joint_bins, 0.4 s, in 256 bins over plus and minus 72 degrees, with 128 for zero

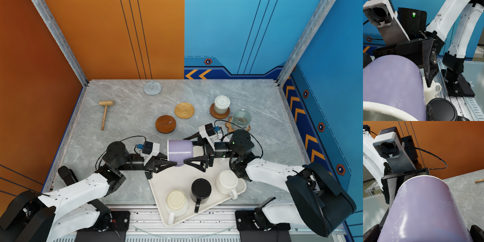R joints 30 81 24 58 -61 19, 199 -15 216, -2 100 1, 96 3 -29, 93. L joints -33 65 16 48 57 -4, 157 31 216, 0 -100 -1, -100 0 8, 8. Camera -90 1 847, 55 0 -84, 0 -100 0

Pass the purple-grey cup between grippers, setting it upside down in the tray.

128 128 128 128 128 128 255 128 128 128 128 128 128 0
